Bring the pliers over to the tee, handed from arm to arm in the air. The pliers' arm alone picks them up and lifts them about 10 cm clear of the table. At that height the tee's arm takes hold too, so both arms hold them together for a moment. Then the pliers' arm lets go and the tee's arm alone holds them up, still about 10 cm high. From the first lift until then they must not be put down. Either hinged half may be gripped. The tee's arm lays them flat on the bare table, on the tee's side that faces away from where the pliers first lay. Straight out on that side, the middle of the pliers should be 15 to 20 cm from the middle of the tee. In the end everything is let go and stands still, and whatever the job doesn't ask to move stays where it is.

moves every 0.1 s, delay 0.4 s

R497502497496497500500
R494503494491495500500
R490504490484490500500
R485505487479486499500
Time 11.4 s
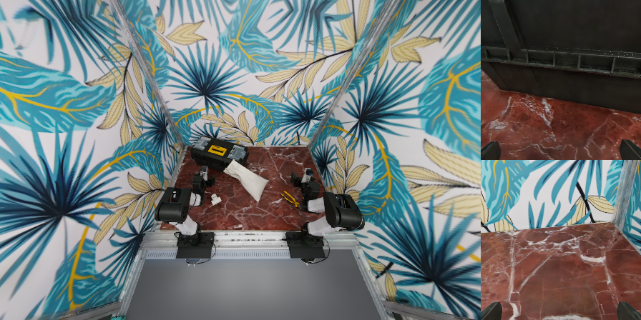C552 R599695377506517598600504493093 L441706381503537593599509493092

R482512485472482498494
R478522481465479497494
R476530476460478496494
R474532471459477495500
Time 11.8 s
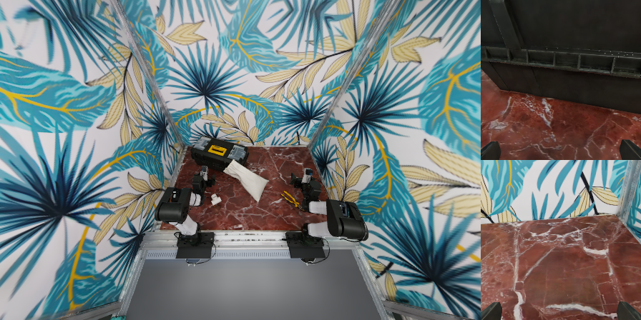C552 R598695375502525597600504497093 L441706381503537593599509493092

R474531468460477494500
R475528466461477492500
R475528466462477491500
R475525465463477489500
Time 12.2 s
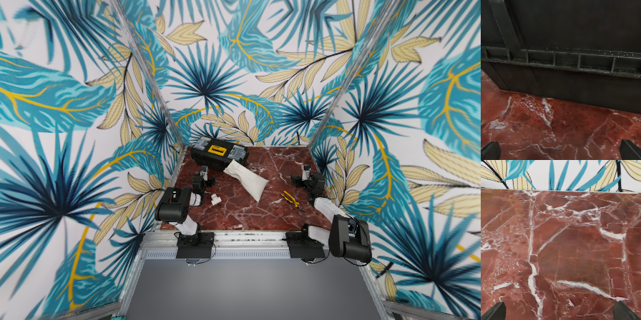C552 R594695373490546588599501510086 L441706381503537593599509493092

R479523465465478487494
R483521466466478484494
R487520467468479482494
R490519467469480480500
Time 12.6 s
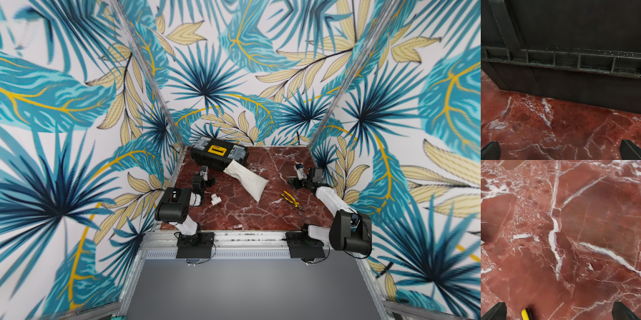C552 R587702367479578559594501533085 L441706381503537593599509493092

R494516470472482480500
R497513473475484481500
R500509478481488484500
R502505481485491487500
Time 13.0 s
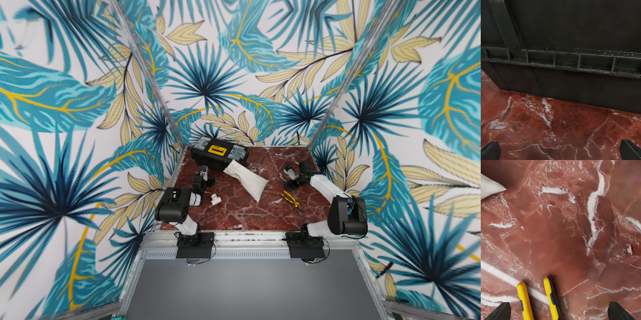C552 R581708361480593531586501551078 L441706381503537593599509493092

R504501486490494492500
R504498491494496495500
R503497493496498497500
R502496495497498498500
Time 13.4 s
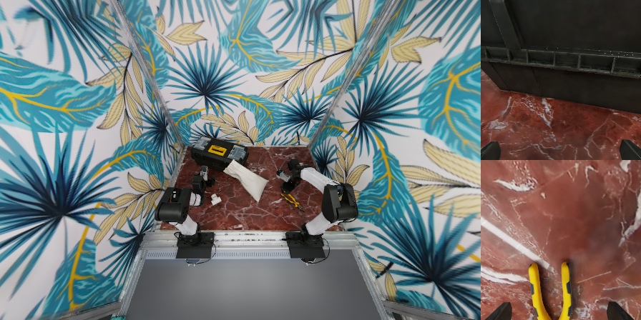C552 R577714355496600505575500566077 L441706381503537593599509493092

R501496495497499499500
R500496495497499499500
R500497496
R499498497
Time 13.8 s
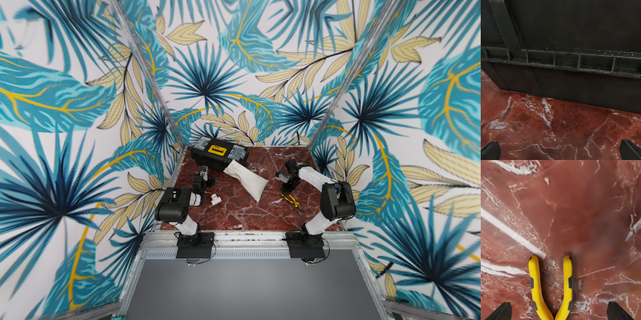C552 R578715353501600501573499568077 L441706381503537593599509493092

hold
hold
hold
hold
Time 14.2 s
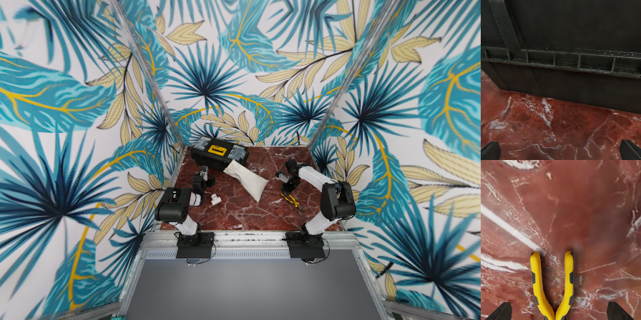C552 R579714352501600499573500568077 L441706381503537593599509493092

hold
R498511498
R497519496
R497523495
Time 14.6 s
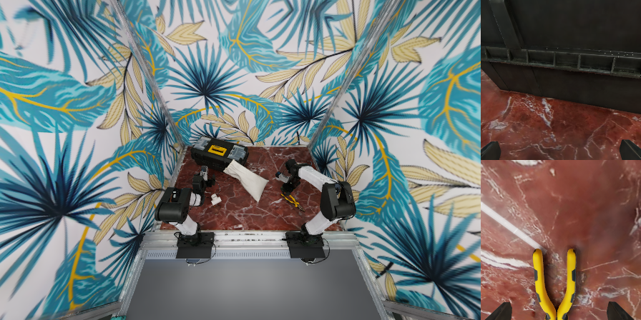C552 R578714352502600498573500569077 L441706381503537593599509493092

R498525494
R499522497
R499519499
R500517499
R500515499
R500515498
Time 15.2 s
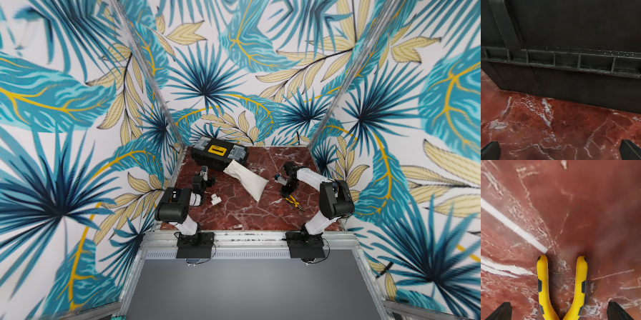C552 R578719350502600496572501570077 L441706381503537593599509493092

R500515498
R500514497
R500512497500502500492
R500510497500502500492
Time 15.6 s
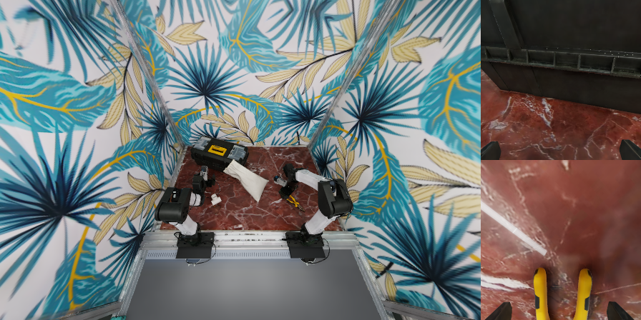C552 R577722350502600497571501570077 L441706381503537593599509493092

R501508497500502500488
R501507496500502500492
R501506495
R501506495
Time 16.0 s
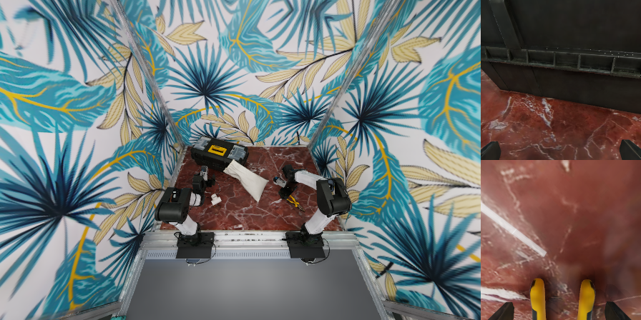C552 R577725350502600497571500570071 L441706381503537593599509493092

R501505495
R501504496
R501502498500501500460
R500501500500501501460
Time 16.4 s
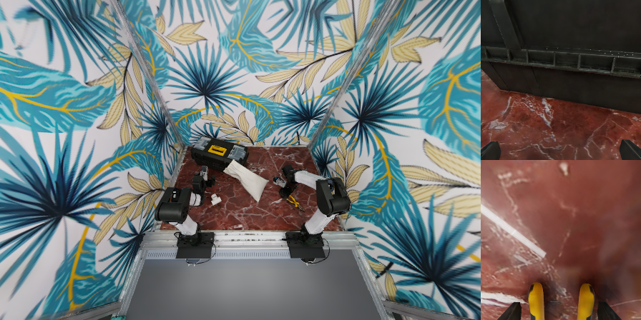C552 R577726351502600498571500570062 L441706381503537593599509493092

R499500500500500501460
R499500498499500501460
R500500498499500501460
hold
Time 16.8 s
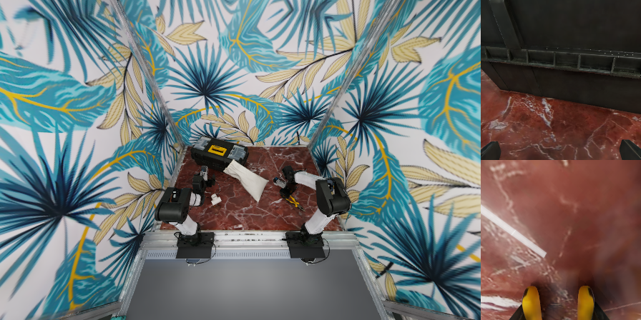C552 R577727350502600498572500569047 L441706381503537593599509493092

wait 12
R498488500 L506498491498502500495
R498476500500501501490 L511495482495505500495
R495456500500511501490 L521490467491509500493
R494437501501521499490 L529488455488512500495
R483429501503532497490 L536493444482516501492
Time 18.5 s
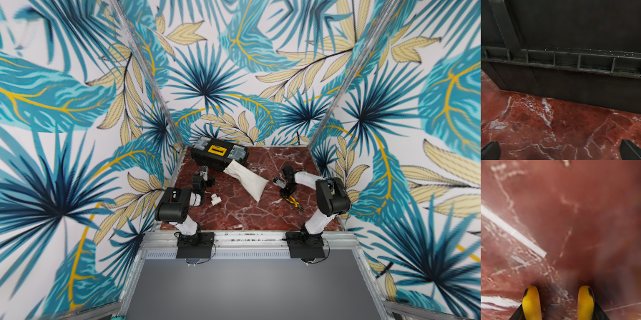C552 R577727350502600498572500569048 L441706381503537593599509493091

R472431494501539496490 L539503435476518502495
R459450484498544496490 L538511430472518505493
R452466480497549496490 L538511428471518506495
R448479480497551495490 L536507429471517508492
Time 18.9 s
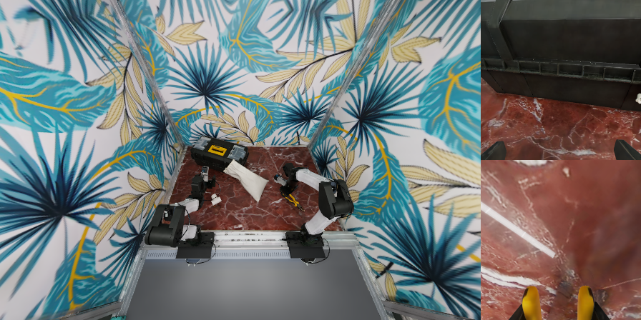C552 R575717350498600497579503561048 L447697373510538592599508486082

R445486483499553495490 L532504428472516509495
R444491489500554495490 L528503429473514510493
R443493491501555495490 L524501429476512511495
R442492493502555495490 L523500431478511513492
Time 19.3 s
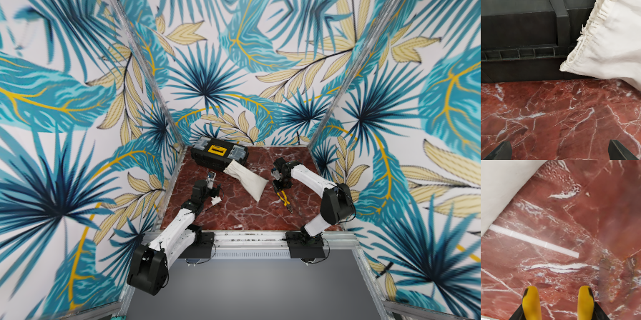C552 R558704347497600498595503531048 L462692354528552580593506463073

R440491494503555496490 L522498435480509514494
R446491495504551496490 L519501446483506514500
R453492496504546496490 L516504456486503513500
R468492499504537496490 L508510475490500510500
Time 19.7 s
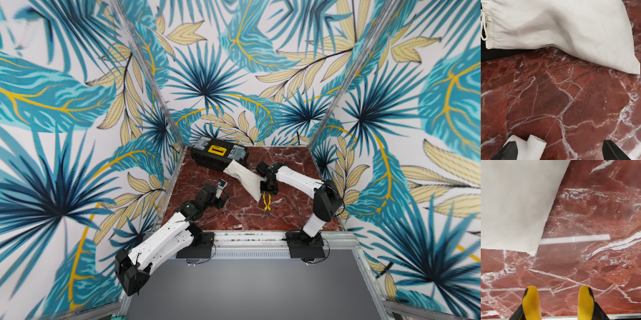C552 R537703340499600495599500488048 L477689333542569559581502441064

R478492501504530496490 L505511488493498507500
R490492504504520497490 L500506498497497504500
R497491505504513497490 L499500500499498501500
R501492506505507497490 L499496501
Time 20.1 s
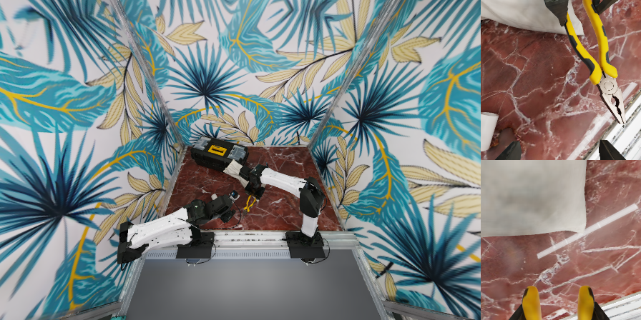C552 R518703337499600495585498448048 L489689314541583538569500427060

R501491507505504497490 L499496501
R500492507505502498490 L499496501
R500491507505501498490 L499496501
R500493506505501498490 L499496501
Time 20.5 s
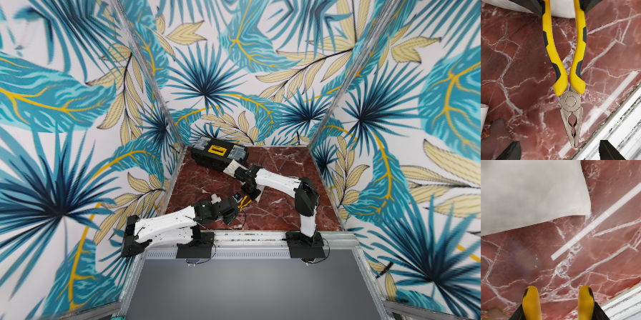C552 R514703336500600495574497433048 L489692312535587535570500429060

R501496505504500498490 L499496501
R502499504503500498490 L499497501
R502500503
hold
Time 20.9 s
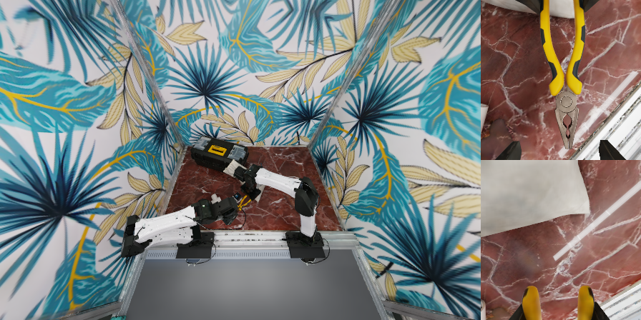C552 R514702336500600495572497431048 L489692312535587535570500429060

hold
hold
hold
L505509503502499498500
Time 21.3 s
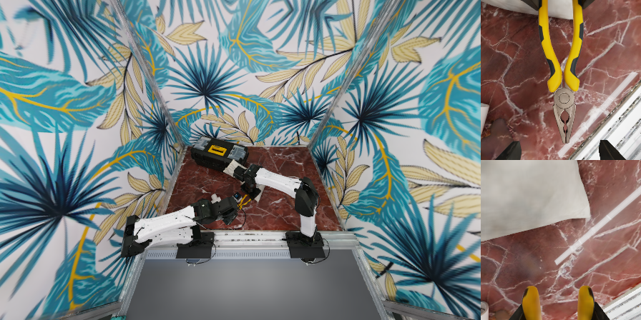C552 R514701337502600499572498431048 L489691312535587535570500429060

L509516506503498497500
L511519507503498497500
L511521507503498497500
L512518507503498496500
L511517506503499496500
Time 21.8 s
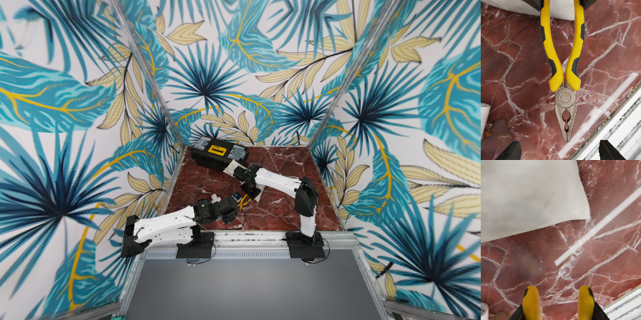C552 R514701337502600499572498431048 L490692313535586536571500429060

L510515505503499497500
L509513505502500498500
L508513504
L506514504
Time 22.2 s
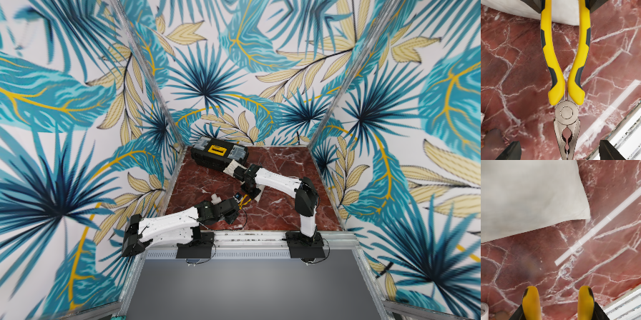C552 R514701337502600499572498431048 L492696315537584539573501431060

L505515503
L503513502500500500489
L502512502500501500489
L501510501500501500483
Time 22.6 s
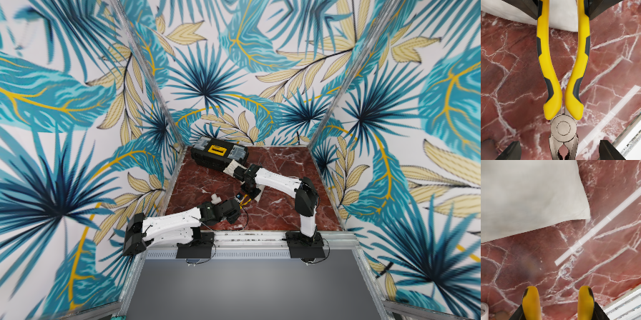C552 R514701337502600499572498431048 L494698316538583541573500432060

L500510501500501501488
L500510500500501501494
L499510500
L499509500
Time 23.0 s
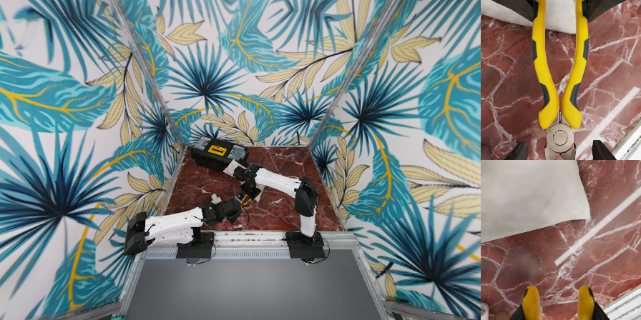C552 R514701337502600499572498431048 L495700317539582542573500432047

L500504500
L501501500500501500462
L500500499500500500462
L500501499500500500477
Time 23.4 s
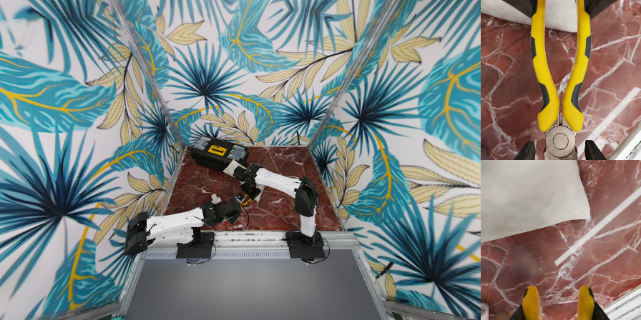C552 R514701337502600499572498431048 L495702317539582542573500432038

L500501499500500500477
L500501499500500500477
hold
hold
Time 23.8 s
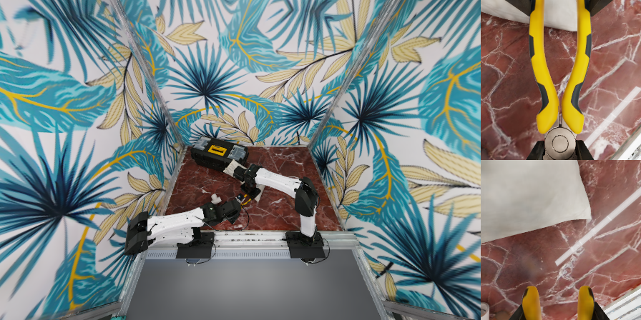C552 R514701337502600499572498430048 L495702317539582542573500432024

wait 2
R500500500500500500528
R500500500500500500528
R500500500500500500525
R502501499 L502495502
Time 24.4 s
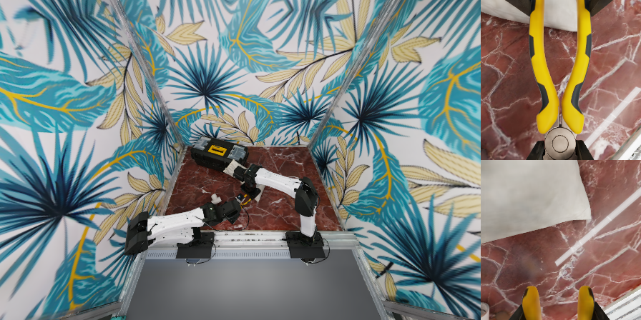C552 R514701338502600499572498431048 L495702317539582542573500432024

R502502499 L505492503
R502501499 L505492503
R502501499 L505492502
R504491501 L505492502
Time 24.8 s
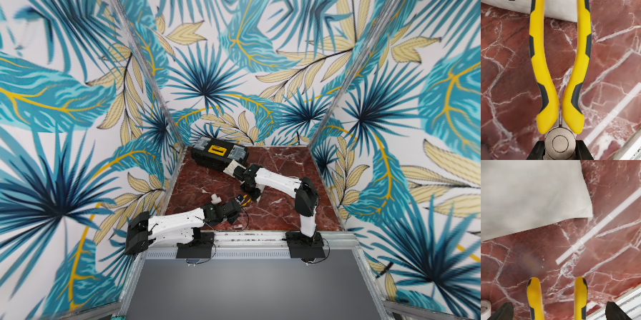C552 R514701337501600499572499431074 L494704316536584541573502432024

R506480503 L505493502
R515466508 L505493502
R524457511 L505493502
R542464512 L496494505
R554471510 L486496509500498498490
R554479506498498498500 L468499515500493500490
R548487503498497498500 L452505518499489503490
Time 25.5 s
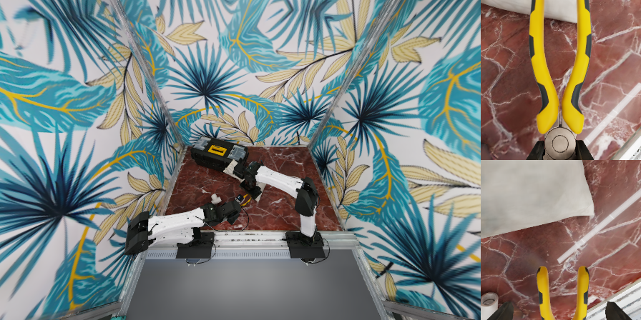C552 R514695339500600500572500430074 L494704316537583541573501432024

R530494498498496498500 L434513518497486506490
R516498495498496498500 L423519516495485508490
R507499493499497499500 L418521512493486508490
R505498494 L420522507492489508490
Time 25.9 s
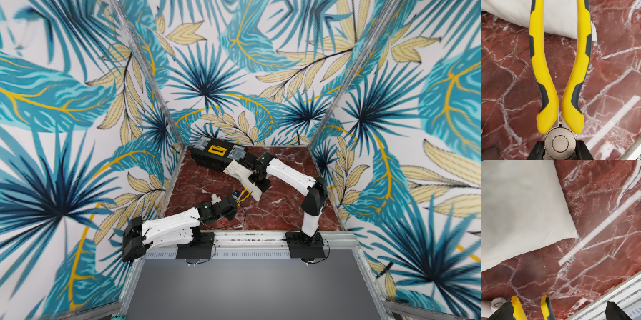C552 R527687346500600500570500428074 L491698322540579546577497437024

R505498494 L425522499491493506490
R504496495 L431521494491496504490
R504497495 L436520488491499501490
R503498496 L441518486492500499490
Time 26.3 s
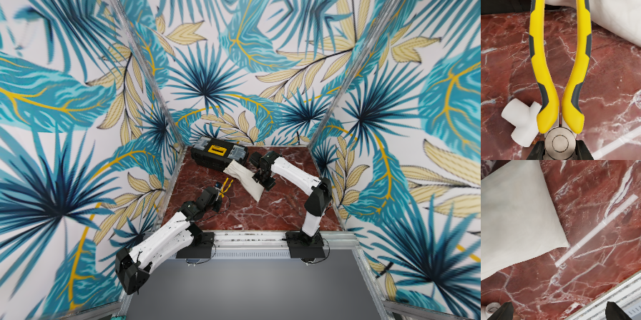C552 R532687346501600499571499429074 L469697331528578556590498457024

R502499497 L447523486494501497490
L452524489497500496490
L468535494500500496490
L480545500503499496490
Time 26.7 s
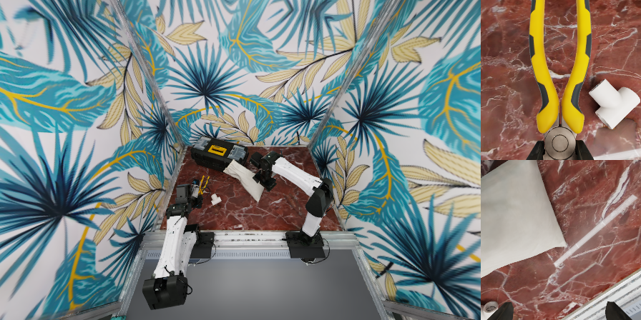C552 R533686345501600499571499430074 L434699334505581558599504486024

L497551502504501496490
L504548503504501496490
L505534505506501497490
L505526506506502497490
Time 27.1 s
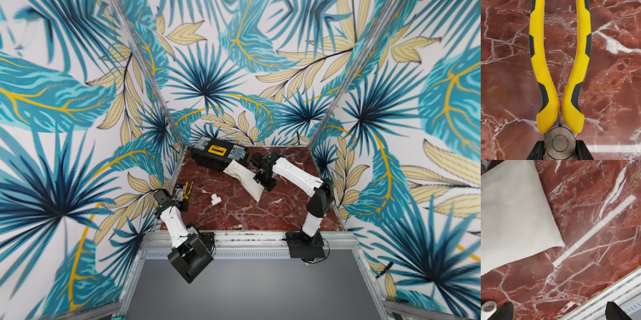C552 R533686345501600499571498430074 L415706329497586551600503500024

L507517505505502497490
L509514503504502496490
L511510501503502495490
L513510499502502493490
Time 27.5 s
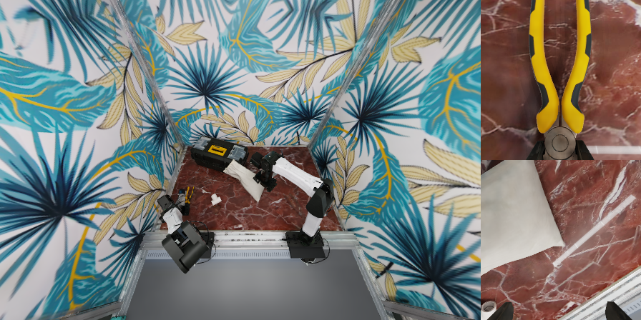C552 R533686345501600499572498430074 L413722329497586550600502502024

L515510497501502492490
L516510496500502492490
L517510495500502492490
L517510495500502491490
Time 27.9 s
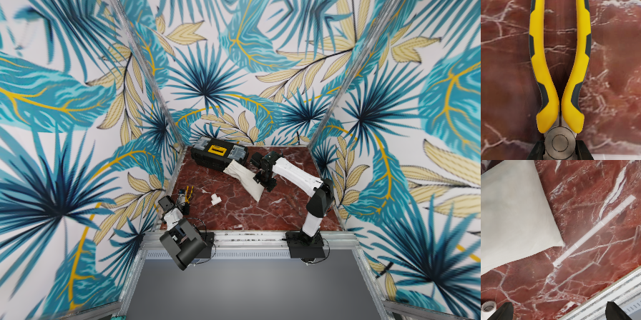C552 R533686345501600499572498430074 L411724330494584553600506502024

L516509496500502492490
L511505498500501494490
L506502499500501497490
L503501499
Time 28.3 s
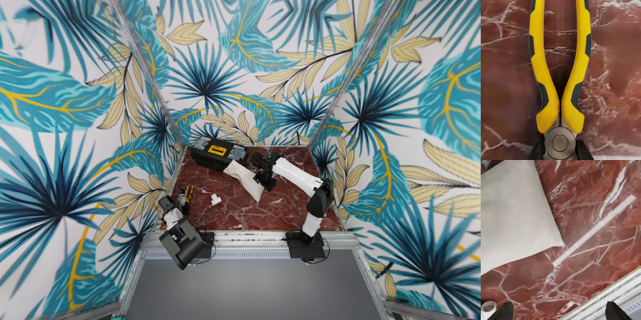C552 R533686345501600499572498430074 L411725330495584554600505501024

L502501499
L502501498
L501501498
L501501498
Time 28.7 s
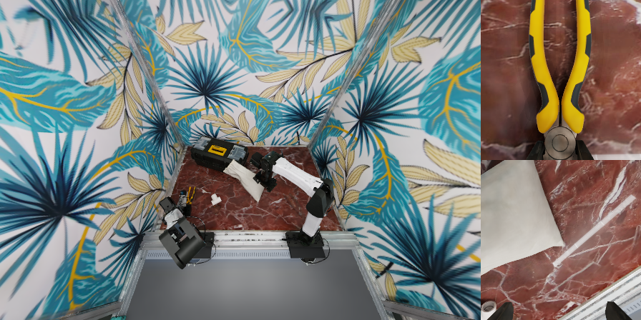C552 R533686345501600499572498430074 L414726330500584554600500500024

hold
hold
hold
hold
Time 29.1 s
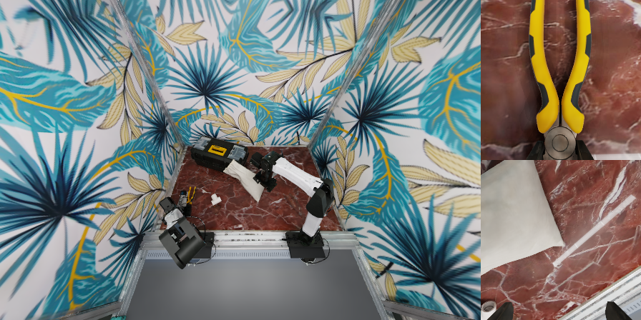C552 R533686345501600499572498430074 L415726330501584554600499500024

L499500500500500500514
L499500500500499500511
L499500500500499500509
hold
hold
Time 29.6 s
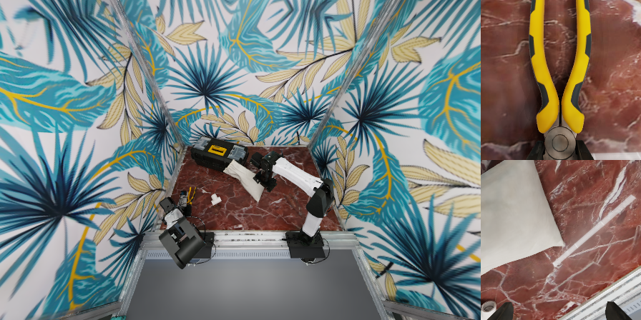C552 R533686345501600499572498430074 L415726330501584554600499500024

hold
L499490497499499500518
L500478496499499500518
L499460494499500500510
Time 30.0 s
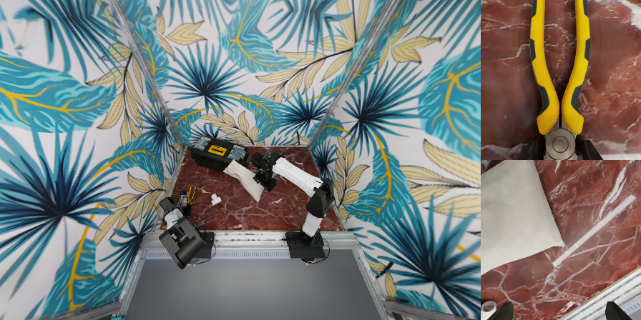C552 R533686345501600499572498430074 L415726330501584554600499500034

L500448492
L505453488496501497500
L511463485495502495500
L515483486494502494500
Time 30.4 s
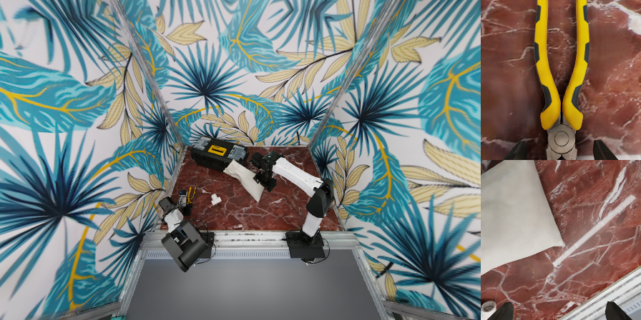C552 R533686345501600499572498430074 L414722330499583556600500501051

L513496488494502494500
L511502492496503495500
L507500495497503497500
L504498498
